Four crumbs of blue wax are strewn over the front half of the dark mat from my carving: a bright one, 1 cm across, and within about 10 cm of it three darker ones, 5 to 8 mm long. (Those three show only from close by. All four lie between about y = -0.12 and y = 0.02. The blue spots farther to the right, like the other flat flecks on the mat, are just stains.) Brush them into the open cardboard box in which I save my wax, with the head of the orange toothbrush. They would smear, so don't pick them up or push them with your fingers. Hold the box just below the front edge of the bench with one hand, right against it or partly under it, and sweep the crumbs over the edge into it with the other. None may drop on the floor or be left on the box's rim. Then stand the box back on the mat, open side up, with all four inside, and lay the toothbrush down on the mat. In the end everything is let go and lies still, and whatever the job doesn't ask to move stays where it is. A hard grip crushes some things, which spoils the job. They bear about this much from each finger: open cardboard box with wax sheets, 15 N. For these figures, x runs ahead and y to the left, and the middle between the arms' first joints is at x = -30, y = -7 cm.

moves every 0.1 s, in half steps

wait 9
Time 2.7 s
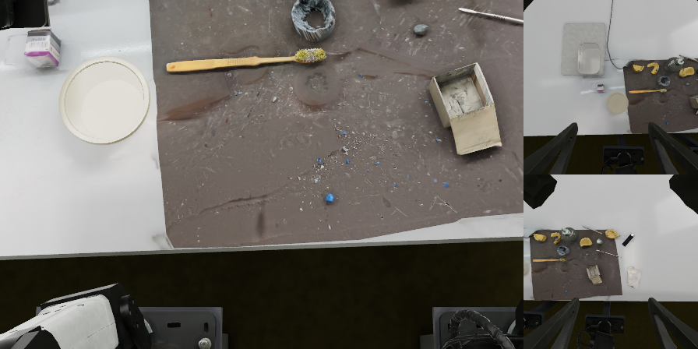C576 R566630321498589546600502501094 L434630326498588547600502500094

R490528498502496501500 L507514503500510500500
R477556497506492500500 L516528504500518500500
R478554496506492500500 L517528507500520500500
R471544502515490500495 L524524510505526498491
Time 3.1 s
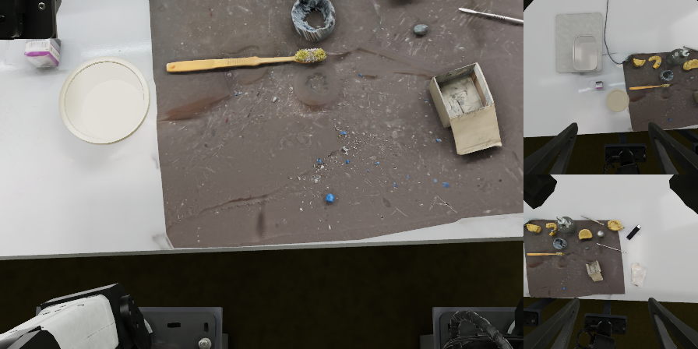C576 R564640319496590543600503503093 L435636326500590543600502496093

R472540510522488498495 L529518514512532498491
R465560508522486500500 L536526512510538497495
R472540510519490501500 L532514511512532498500
R472536517521490502495 L533510513514534497495
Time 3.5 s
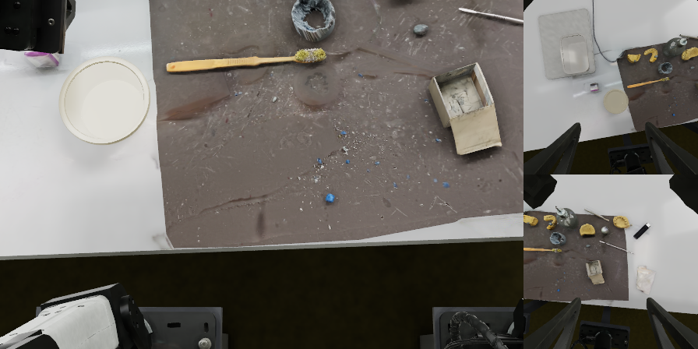C576 R560651317494589546600502509089 L437642327506591541599501483085

R469540518523488503495 L538514513514536497495
R463560511521486502500 L541522512512538496500
R470540512520490504500 L537512510512532496500
R468536515522490504500 L536512512512534496494
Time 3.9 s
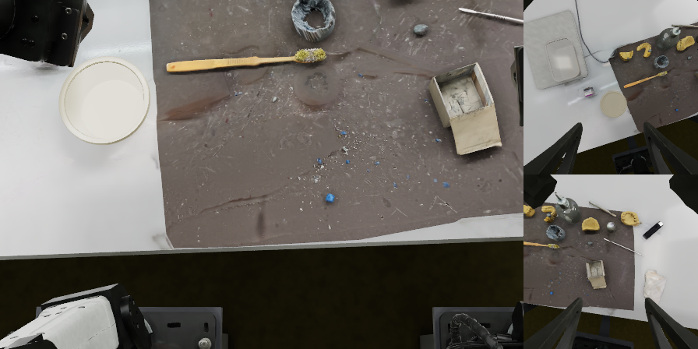C576 R556662316492587548599501515085 L440647328512591541596500471081

R467540517524490505500 L538514513512536496494
R461558512522486504500 L542524512510540496500
R469540513519490506500 L537516510510534496500
R467536517522490504495 L539518511510534496494
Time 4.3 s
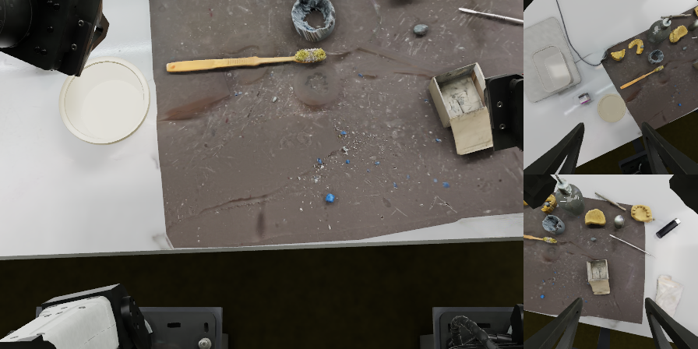C576 R552674315489585551598501520084 L443652329518590539591500458075

R464538520524488505495 L538524513510536496494
R460554514522486504500 L542534512509540495500
R470538516519490506500 L536524512507532494500
R468534520522492504500 L542534514507538494494
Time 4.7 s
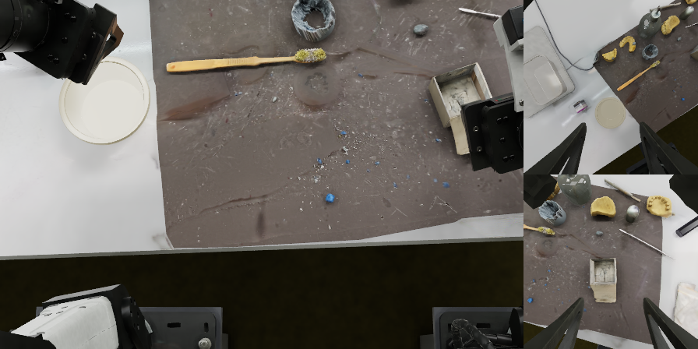C576 R548685314485583553596501526081 L447657329523590538584501446070

R465536523524490505500 L547546517505546493494
R469528518519492506500 L543542511503540493500
R484506519517496505500 L546546514503544493494
R492486525516500504500 L549548513506548491494
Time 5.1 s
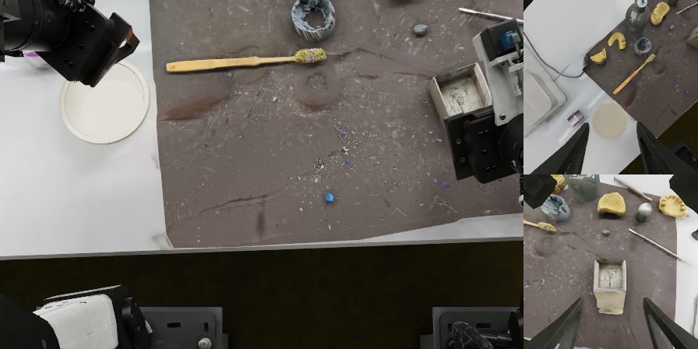C576 R544690315482580557595500530081 L451665331530590532574500432062

R493486519512500503500 L557560514506556491492
R494492510507500503500 L558568512504558491494
R495496507506500502500 L559566515506560491491
R496498505 L559564515506560490494
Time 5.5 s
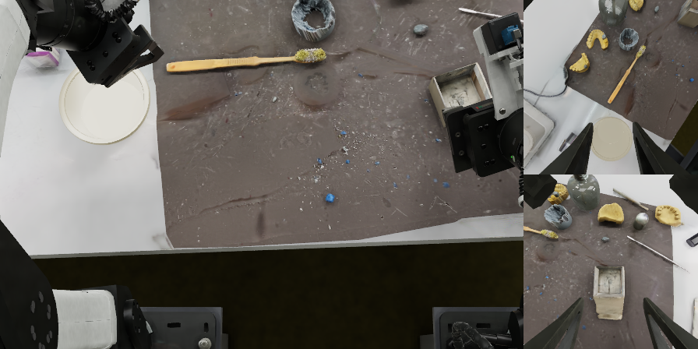C576 R544689317481578560595500530081 L457676333538590522554498416052

L559564513506560490492
L557562508504558489495
L546544503504546489500
L543536500504540489494
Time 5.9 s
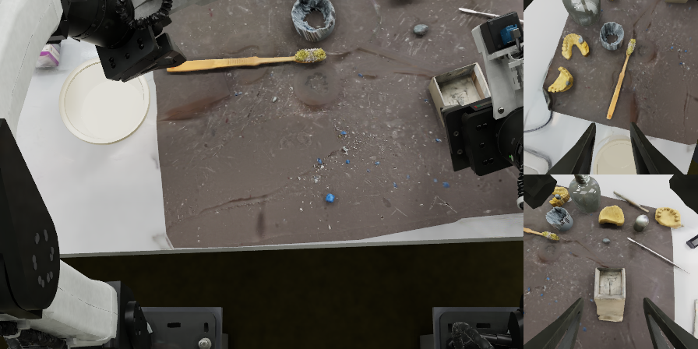C576 R544689317481577560595500530081 L462686335543589513533498406045

L539530498504536489494
L542532497502534490500
L538530496499530491500
L532518495499524491500
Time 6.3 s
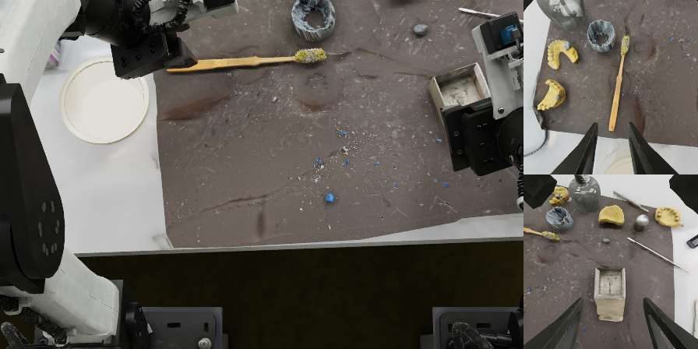C576 R544689317481577560595500530081 L465691336544589508520499402040

L527510496500520489500
L527508498500518489500
L529508498498518488500
L530510499498518488500
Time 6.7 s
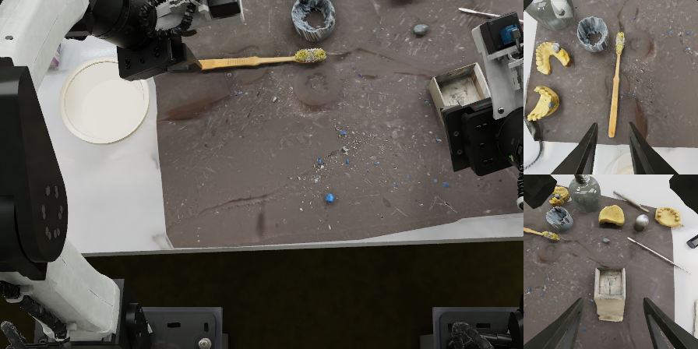C576 R544689317481577560595500530081 L466694335545589505514499401040

L530508501500518489500
L528502505500516489500
L525494503500512489500
L523492503500510489500
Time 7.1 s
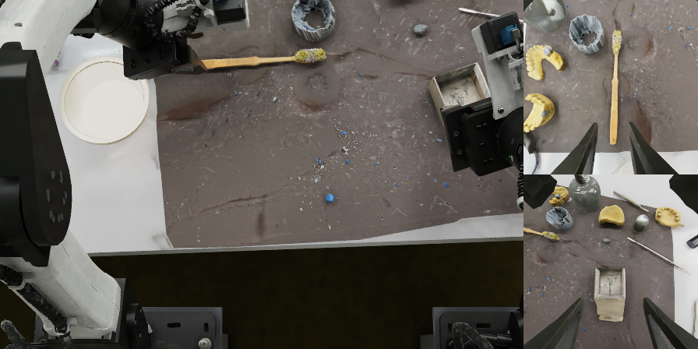C576 R544689317481577560595500530081 L467696336545589503509499400040

L522490500500508489500
L522490500500506489500
L522490500498506488500
L518492498497504490500
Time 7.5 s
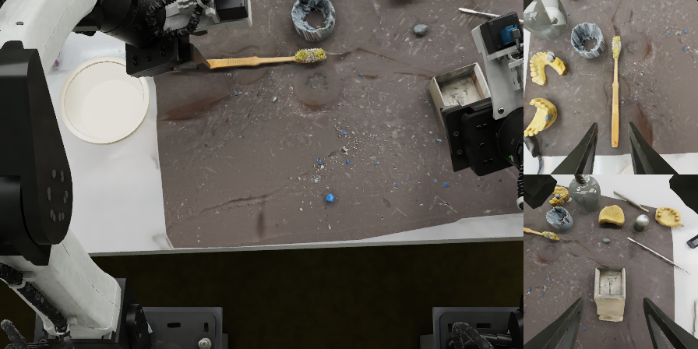C576 R544689317481577560595500530081 L469696337548588503507500400040

L510494496496502494500
L506498491
L502500490
L500500489
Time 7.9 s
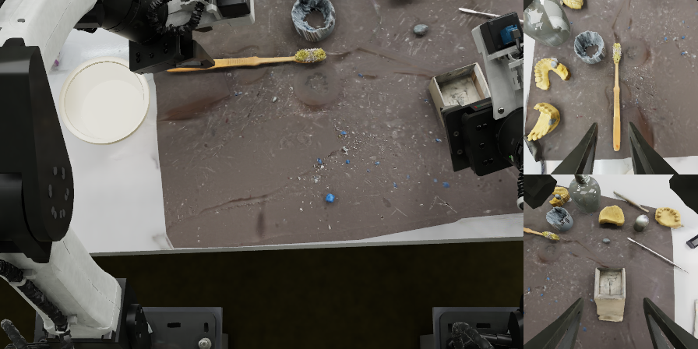C576 R544689317481577561595500530081 L470695337550587503506500400040

L499502491
L498502493
L498502495
L499500497
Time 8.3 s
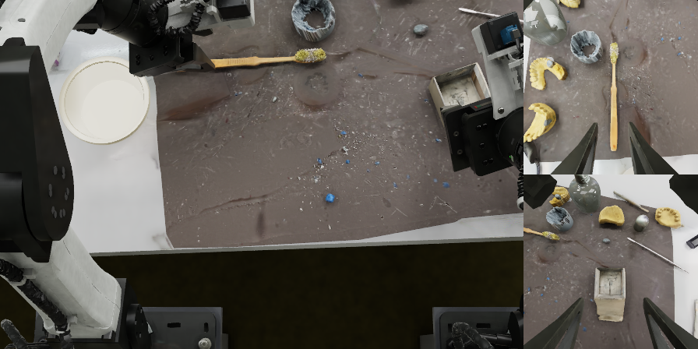C576 R544689317481577561595500530081 L470695336550587501506498400040

hold
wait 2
R499506502500500500495 L500504500
R497510503500500500495 L500508500
R496510505 L500508500
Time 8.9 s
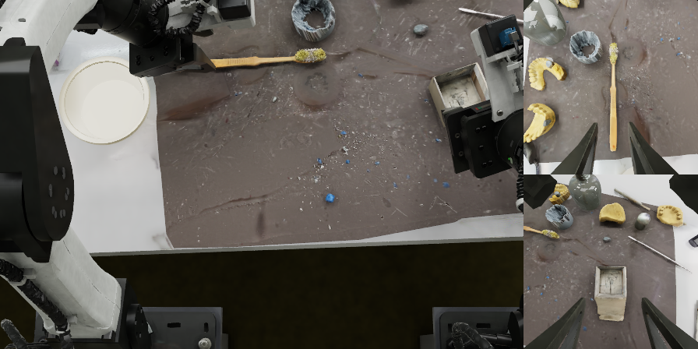C576 R543690316481578560595500531077 L470695336550587501506498400040

R496510511 L500512500
R496512516 L501516498502500501500
R497512514 L501518498
R496512516502502501495 L501520498
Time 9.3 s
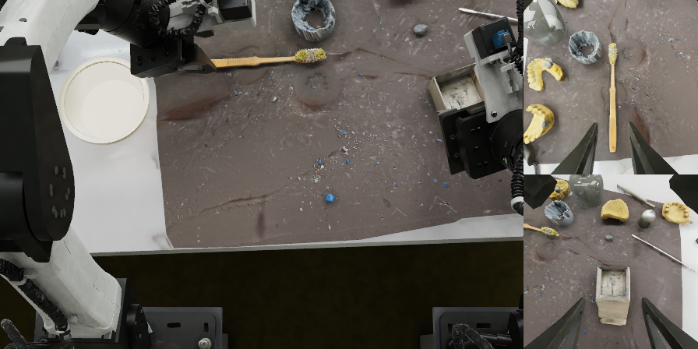C576 R542692317480578559595500532075 L471695335550587500505497400040

R497510518502502501495 L501524498
R500510517 L500522500
R500510515 L499524502
R500512517 L499524502
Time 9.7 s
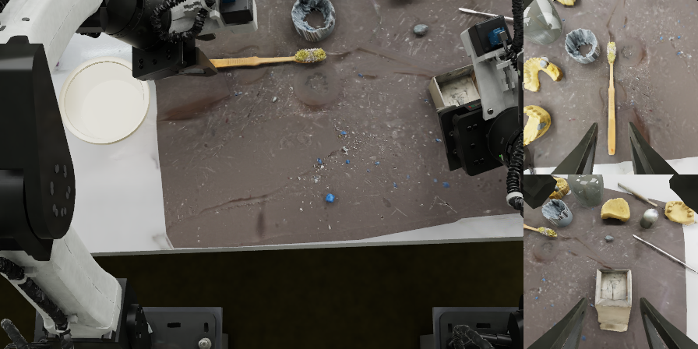C576 R542694318480578559595501532072 L471697335550587500505497400040

R499512514 L499524502
R499514514 L500524500502500501500
R498512516 L501524503
R500510515 L501524503
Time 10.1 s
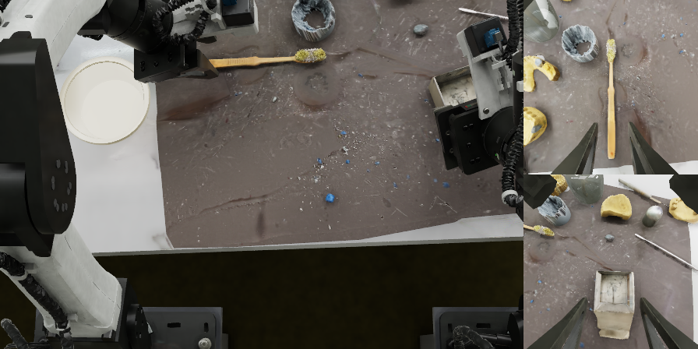C576 R541696319479578559595501532072 L471698335550587500505497400040

R500512515 L499524502
R500512517 L500524500
R500512515 L500522500
R500512515 L499524502
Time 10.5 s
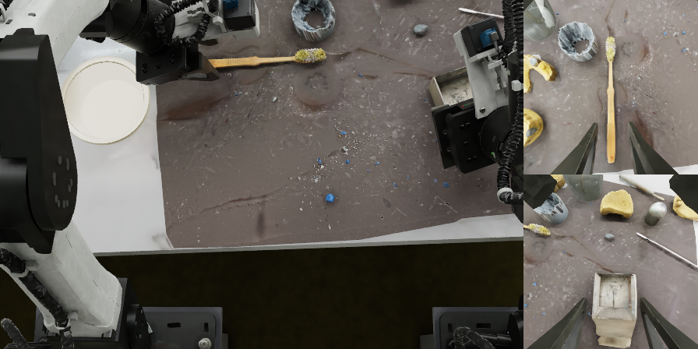C576 R541698320479578559595501532072 L471700335550587499505497400040

R500512515 L499524502
R501512513 L499524502
R502508512 L497526501
R502502512 L499528502
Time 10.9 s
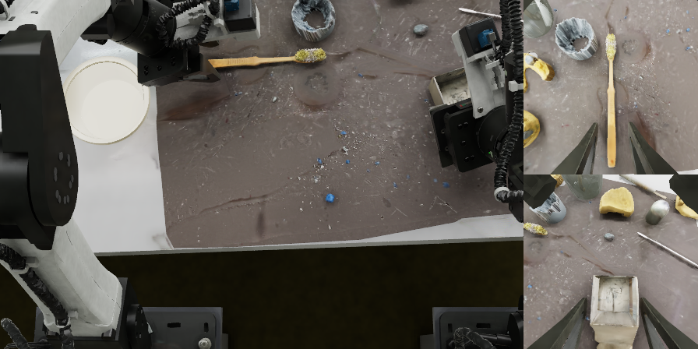C576 R541699320479578559595501532072 L471701335550587499505497400040

R502500512 L497530501
R503502508 L497530501
R503504508 L499528502
R502502505 L499528504
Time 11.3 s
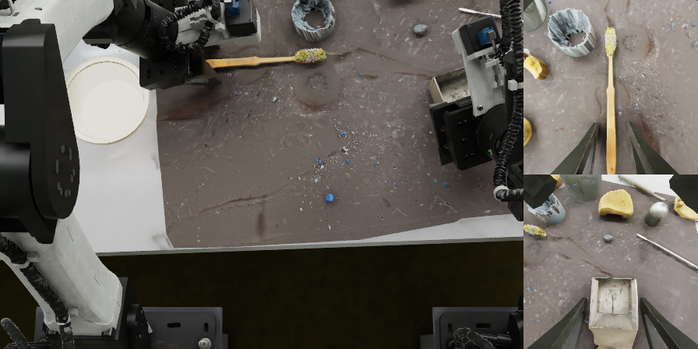C576 R541700321480578559595501531072 L471704335550587499505496400040

R502500505 L499528504
R501498503 L497532501
R500500500 L500500500500500500500
R500500500 L500500500
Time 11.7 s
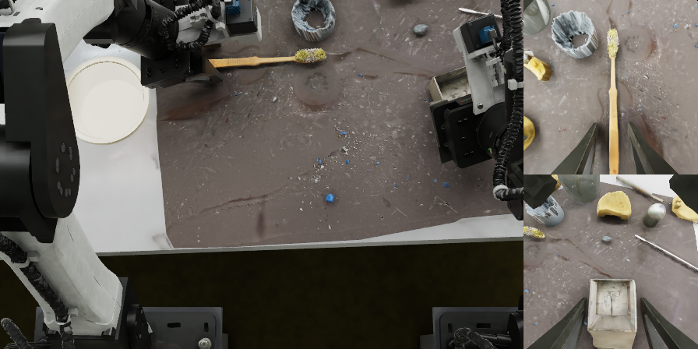C576 R541699322480577560595500531072 L472704335550586500505498400040

hold
hold
R500500500500500500495
R500500500500500500495 L498500499
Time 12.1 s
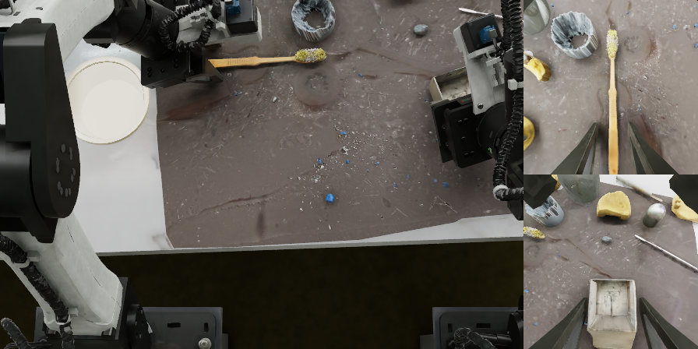C576 R541699322480577560595500531069 L472703335550586500504497400040

R500500500500500500495 L498500499500500500460
R500500500500500500495 L499500502500500500460
R500500500500500500495 L499500502502500501483
R500500500500500500495 L499500502502500501491
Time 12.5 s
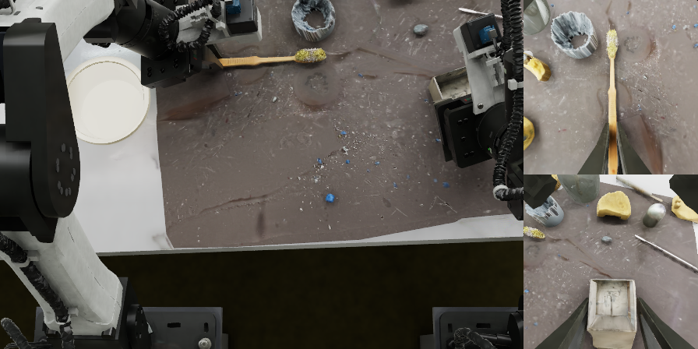C576 R541699322480577560595500531062 L472703335550586500504497400010

R500500500500500500495 L499500502502500501491
R498500499500500500495 L498500499500500500491
R500500500500500500495
R500500500500500500495
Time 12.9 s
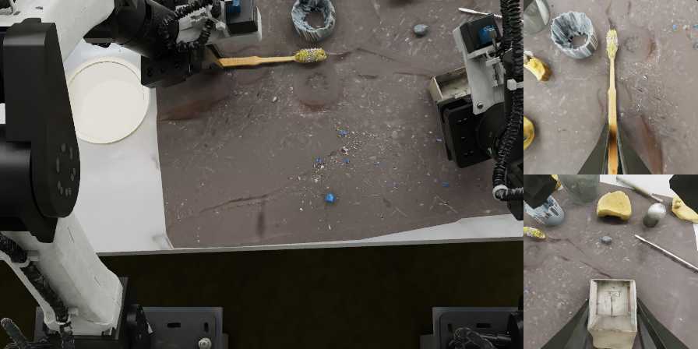C576 R541699322480577560595500531055 L472703335550586500504497400010

R500500500500500500495
R500500500500500500495
R500500500500500500495
R500500500500500500495
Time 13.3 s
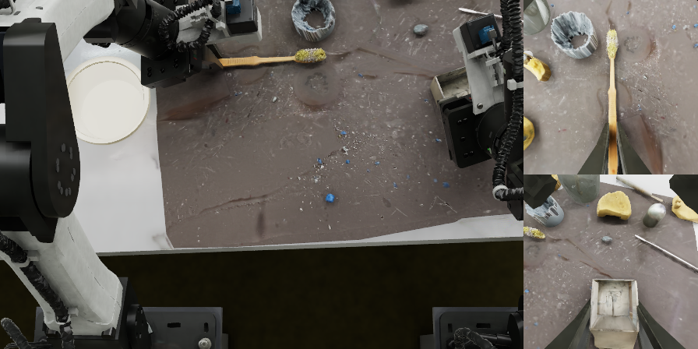C576 R541699322480577560595500531051 L472703335550586500504497400010

R500500500500500500495
R500500500500500500509
hold
hold
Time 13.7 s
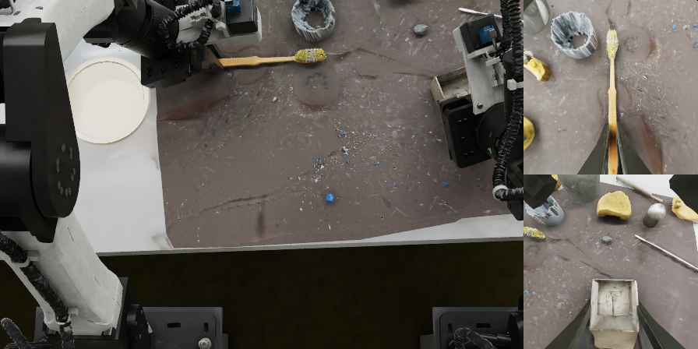C576 R541699322480578560595500531051 L472703335550586500504497400010

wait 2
R497476497 L500482500
R491452494 L502464501
R468446479500506500500 L507456503504506501491
R446444472500512500500 L512450507508512501491
R447462466498516499500 L515454506510514502491
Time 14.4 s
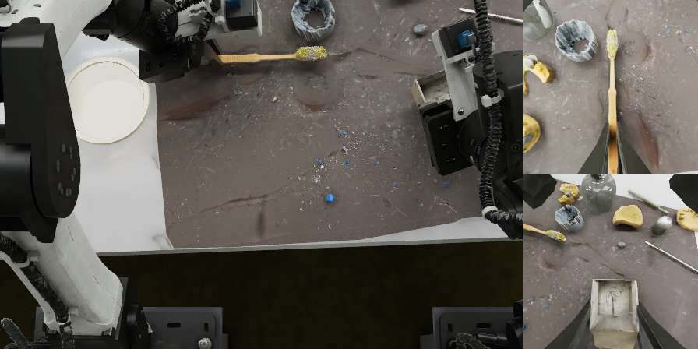C576 R533693318479577561594500533051 L472701335550586498502496400010

R456478463496524499500 L519460506510520502491
R458482464498530499500 L523466507512522503491
R449478465500532500500 L525472508514526503491
R469474481504530501500 L518480503509520504491
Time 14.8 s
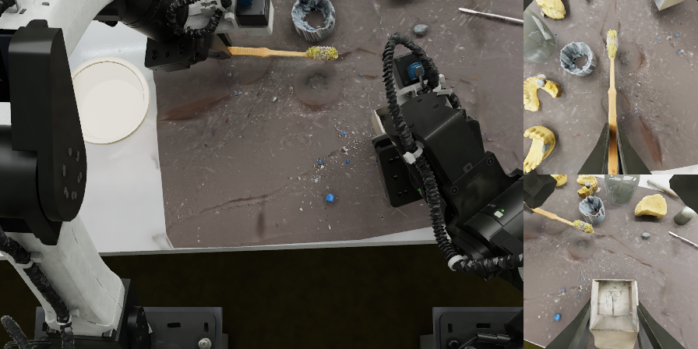C576 R522693310481578559595500530051 L476697337550587496491501400010

R472478484504534500500 L516484502509520504491
R468482477503534499500 L517486505507522503491
R447482466503532497500 L521488506509524504491
R467480480504530500500 L517492505507520505491
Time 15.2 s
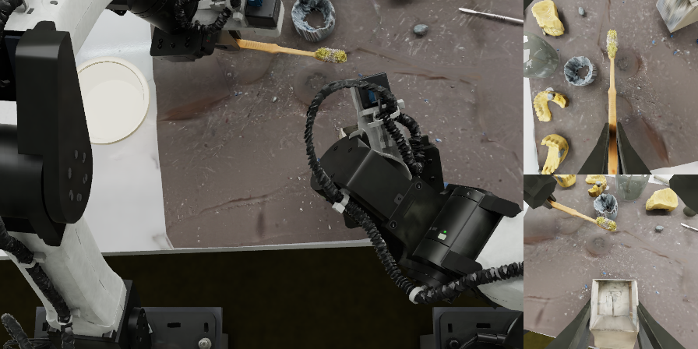C576 R512693304486579560598500522051 L478695338549587496481506402010

R471480480504532500500 L517500500505520504491
R472482474505532498500 L517502500502522505491
R453484460504528495500 L522502504504524506491
R470484473504524495500 L518500503505518504491
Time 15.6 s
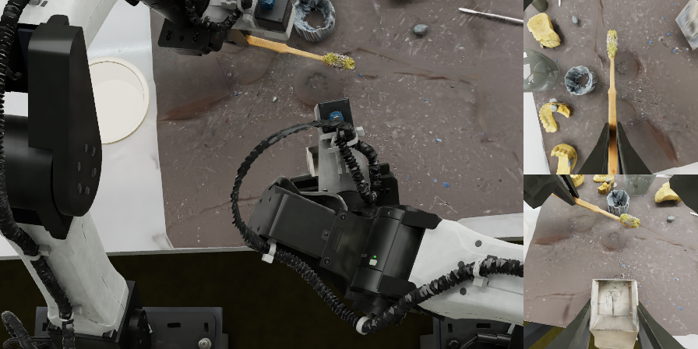C576 R502692298490578561599502514051 L481694339548588494471509405010

R485488468504524495500 L517500500505520504491
R489490457505522493500 L517500500504520506491
R478494437506518491500 L522500504504524506491
R489492457506516491500 L517502500502520505491
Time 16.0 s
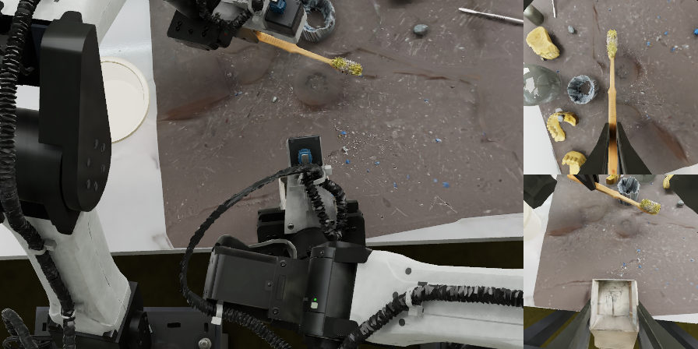C576 R495693289492579561600503508051 L484694340546588492462512408010

R500492457507516492500 L515502500502520505491
R507492455507514492500 L513502499502520505491
R504494448506510490500 L517500500505520504491
R505494455506508490500 L517502500505518504491
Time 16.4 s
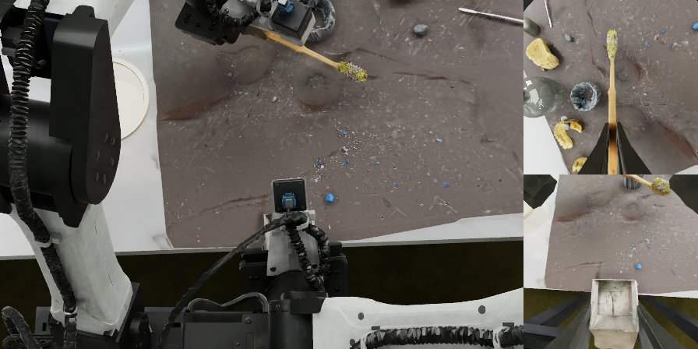C576 R491694279493579561600504506051 L487693340545589490454514412010

R513490477508510490500 L510502497502514505491
R517488485509508488500 L509502499500512504491
R516488487509506488500 L508502501500512504491
R511488487510504487500 L509504499500510504491
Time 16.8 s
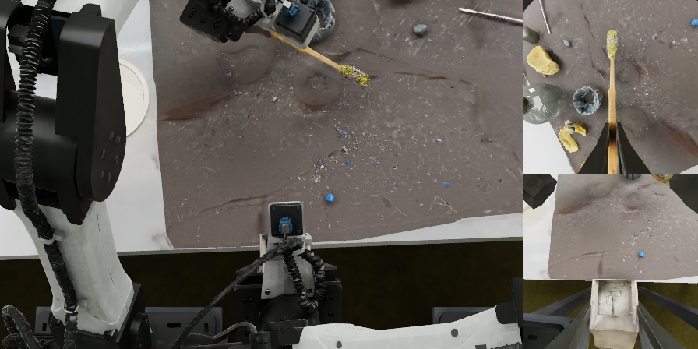C576 R490695274494579561600505503051 L488693341544589490449515415010

R513488490510504487500 L508504497500510504491
R516486493510504487500 L508504497500508504491
R517486496510502487500 L507504498499508504491
R517486496510502487500 L507504498499508504491
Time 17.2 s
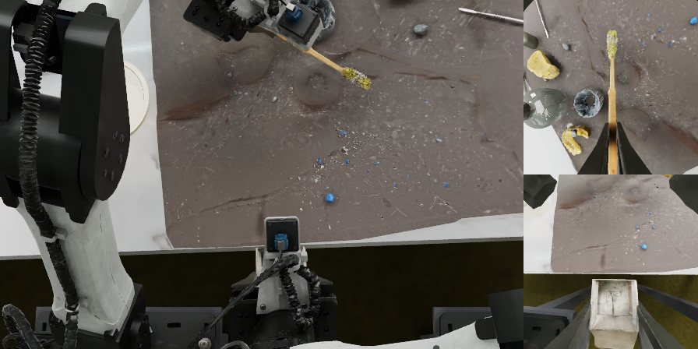C576 R489695271494579561600506502051 L489693341543590489446516418010

R515486495508502486500 L507504498499508504491
R515486500508502486500 L505504498499506504491
R517486505508502486500 L503504497
R520486508508500484500 L501504496
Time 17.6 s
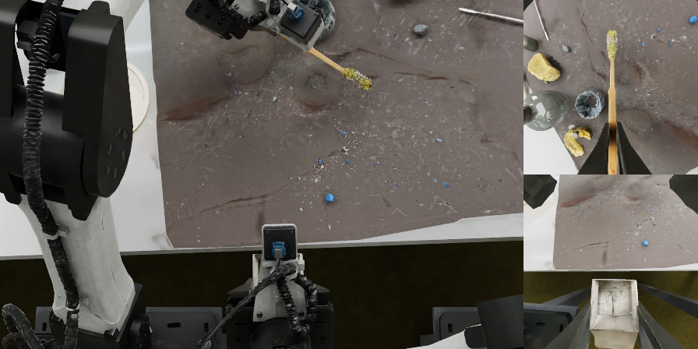C576 R488695269494579561600506501051 L489693341543590488444516419010

R522486509508500484500 L501506496
R520486508508500484500 L501506496
R520486508508500484500 L503504497
R520488510508500486500
